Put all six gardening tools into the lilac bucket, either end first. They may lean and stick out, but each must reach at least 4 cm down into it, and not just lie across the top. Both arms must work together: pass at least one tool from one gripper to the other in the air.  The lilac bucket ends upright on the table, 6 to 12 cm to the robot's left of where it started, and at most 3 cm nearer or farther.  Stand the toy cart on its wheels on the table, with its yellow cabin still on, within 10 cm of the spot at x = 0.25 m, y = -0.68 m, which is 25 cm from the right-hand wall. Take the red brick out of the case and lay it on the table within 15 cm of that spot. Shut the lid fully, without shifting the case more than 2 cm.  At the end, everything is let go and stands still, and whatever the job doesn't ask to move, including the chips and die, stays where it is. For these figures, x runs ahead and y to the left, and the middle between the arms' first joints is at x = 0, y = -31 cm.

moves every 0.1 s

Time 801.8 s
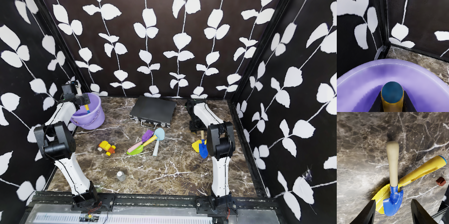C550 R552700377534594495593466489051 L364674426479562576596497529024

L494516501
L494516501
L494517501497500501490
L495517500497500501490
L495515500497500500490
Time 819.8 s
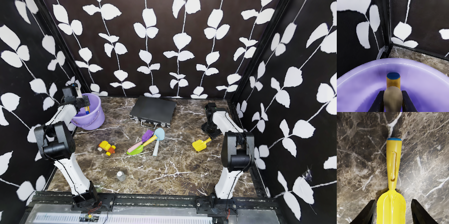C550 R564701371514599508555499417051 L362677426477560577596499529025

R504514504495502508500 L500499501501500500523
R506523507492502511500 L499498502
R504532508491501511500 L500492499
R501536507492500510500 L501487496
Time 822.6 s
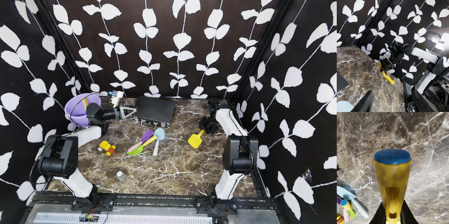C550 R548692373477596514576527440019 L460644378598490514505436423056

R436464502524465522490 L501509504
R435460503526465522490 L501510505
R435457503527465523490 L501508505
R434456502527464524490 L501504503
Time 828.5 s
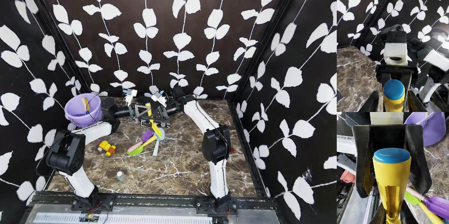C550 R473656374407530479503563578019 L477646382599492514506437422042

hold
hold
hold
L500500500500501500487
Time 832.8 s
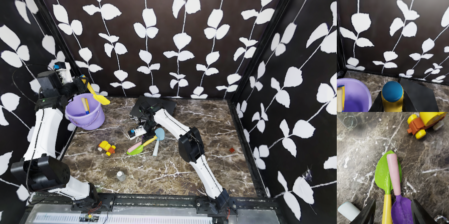C550 R457697363455587480441488580052 L391620408513529595595469496024

R494526508521484491500 L409512513477466527490
R500514510514491494500 L420517513477472523490
R503508510509496496500 L431523513477477519490
R505506508505498496500 L452538513478485511490
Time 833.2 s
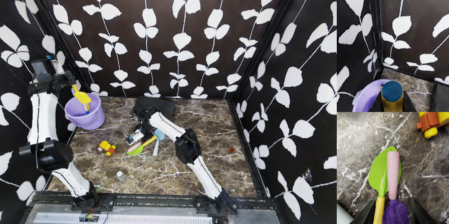C550 R455701364460591487432480571052 L370622416482544588597492524024

R504506505503499497500 L469549512480492505490
R504505504502500497500 L483558507481496500490
R504505503501500497500 L488556507483498497490
R503505503 L489550507487499497490
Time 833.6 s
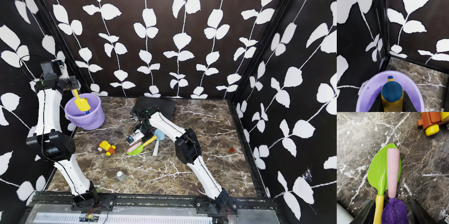C550 R455702365462592489431480570052 L366638419479560578596497528024

R502504502 L489549508488499497490
R502501501 L489546509490499498490
R502499500 L489545510491498498490
R501498500 L489545509492498499490
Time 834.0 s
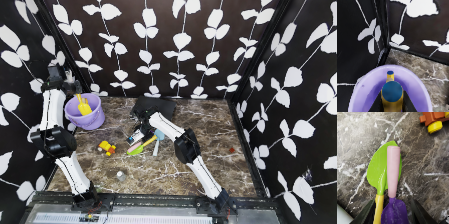C550 R455702365463592489431481570052 L365651421481568571596498528024

L489543510494498499490
L489541511495498499490
L488539512496498500490
L488539513496498500490
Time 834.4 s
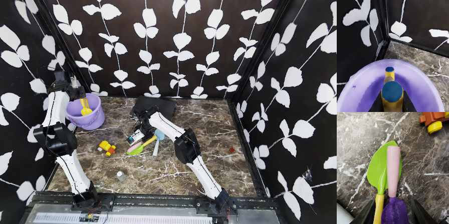C550 R456702365463592489431481570052 L365663422483573566596498528024

L488541512496499500490
L488540511496499499490
L489539509496498499490
L490531507496498500490
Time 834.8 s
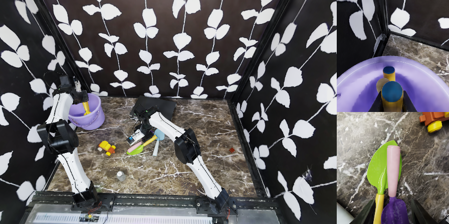C550 R456702365463592489431481570052 L364673424484577562596498528024

L490525505497498500490
L491520505
L491520505
L491519505
L491519504
L491519504
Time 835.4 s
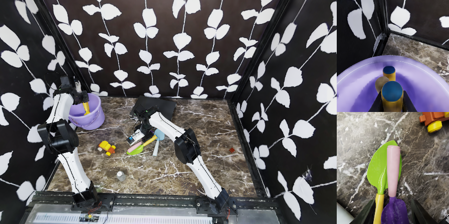C550 R456702365463592489431481570052 L364674425484577562596498528024

L491519504
L491517503
L493511501
L496503500
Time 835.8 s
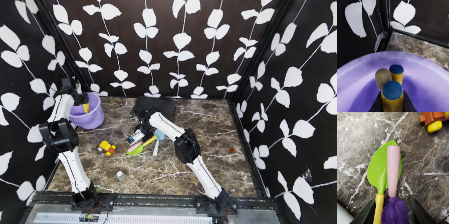C550 R456702365463592489431481570052 L362679426482578560595499530024

hold
L502497499
L502495499
L502495499
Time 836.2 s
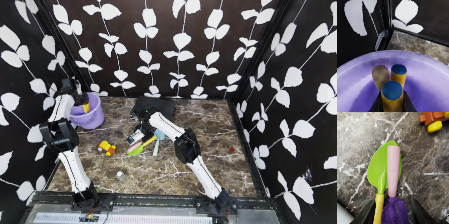C550 R456702365463592489431481570052 L361680426482578559595499530024

L502495499
L502496499
L502496499
L502496499
L502496499
L502496499
L502496499
L502496499
L501496499
L501496499
L501496499
L501496499
R498502498502501498500 L501496499
R495504496505502496500 L501497499
R490511492511504490494 L501497499
R485517488516506485494 L500498499
R483523487517507483494
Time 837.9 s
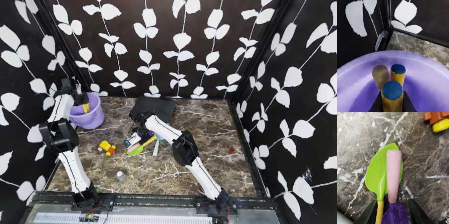C550 R453704363469595495431481570046 L361679426482578560595499530024

R485528492516508483500
R494534503510508486500 L500501500500500500525
R500535511506507489500 L500501500500500500525
R506526512503506492500 L500501500500500500521
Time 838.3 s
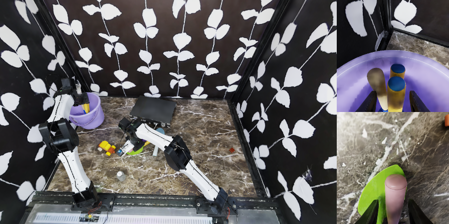C550 R447714359481598505431483570043 L362679425482578560595499530048

R506515509503504494500
R505506506502503496500 L500497498
R505506505502502496500 L501493496
R505507503502502497491 L504479489
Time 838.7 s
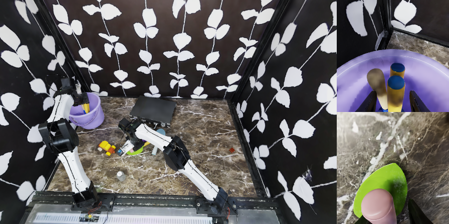C550 R447715360483598506431483571043 L362678425482578560595499530048

R505507503502502497491 L507465483
R506507502501502497488 L516456474505503499500
R506506502501501497492 L524450468510506498500
R505506502501501497469 L536458463517511495500
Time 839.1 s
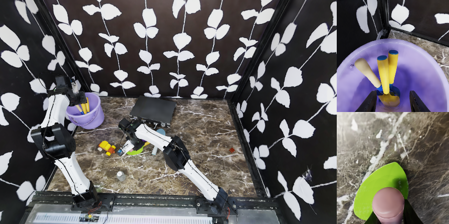C550 R447716361483598507432484571027 L366668416485578561596497528048

R505505502501501497473 L542466467523515494500
R504501501501501498479 L550475471529520493500
R503497500501500499479 L553477475533524493500
R503484500502500500479 L556474476537527493500
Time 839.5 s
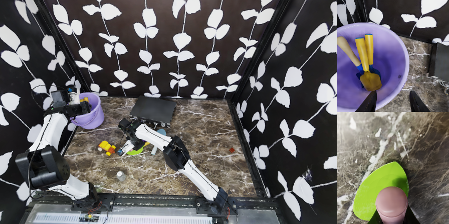C550 R447716361484598507432484572022 L384663396506563578598481508048

R503472500503500502490 L557468475540529494500
R503454500503501506490 L559464473541531495505
R503437500503501511490 L561462470541533496505
R502417499498502521490 L563461467539534497500
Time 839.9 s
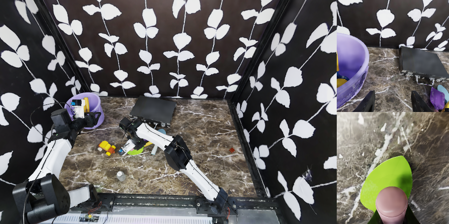C550 R450711361484598508433483573022 L403659383534533588593475473052

R501404497493503530490 L564462463538535498500
R500404494487504536490 L566464459537536499500
R498410490482503539490 L568466456536536501500
R496417485478501541490 L568467452535536503500
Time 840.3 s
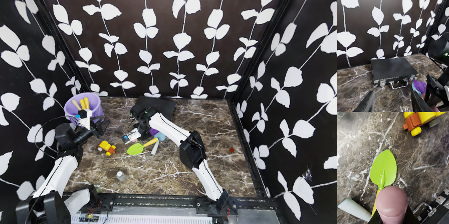C550 R455689361458591499446476580022 L423653369563504577577486438052

R495420481476499542490 L566468449535536504500
R495417479476496543490 L561470449533533505505
R496410479477494545490 L557474451531531506505
R496407479480492545490 L542479462525523505500
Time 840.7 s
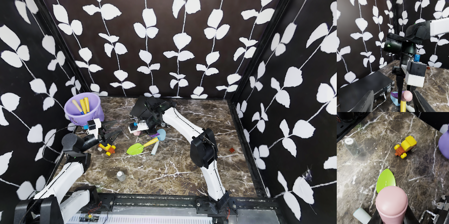C550 R458674359430569481457481588022 L443646353587488548549510413057

R498407478481491544490 L528485473519516504500
R497419479487491537490 L513492487511508502500
R497431481491491530490 L505497496506503501500
R497445484496492522490 L502500501
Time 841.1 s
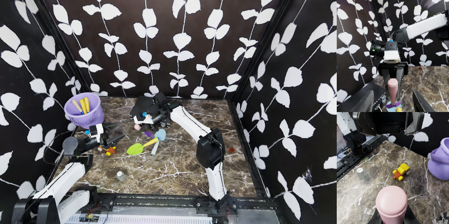C550 R458661357415544471460483590022 L448643347592484537540522411057

R498456487499494516490 L501502503
R499463489501495512490 L501503503
R500466490502496511490 L500503504
R501467490503496510490 L500503504
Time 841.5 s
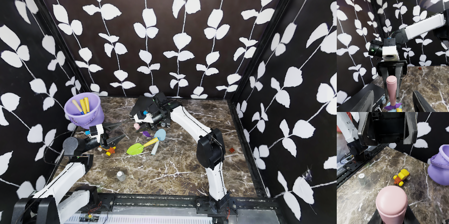C550 R457658356414539468459484590022 L448643347592484536539523411057

R501467491503496510490 L500503504
R501471492503497508490 L500501502
R500478495503498506490
R500488498502499503490
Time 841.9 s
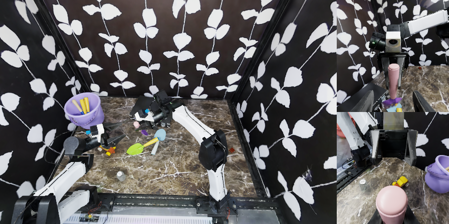C550 R457651354412534467458479588022 L448644347592484536539523411057

R499496501
hold
R499501501
R499503501
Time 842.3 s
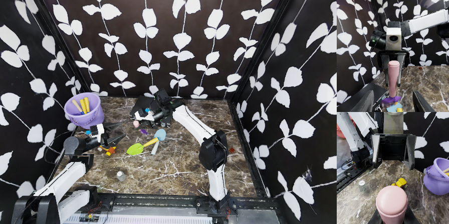C550 R457649354412533467458477588022 L448643347592484536539523411057

R500504501
R500504501
R499504501
R500504501
R500504501
R500505501
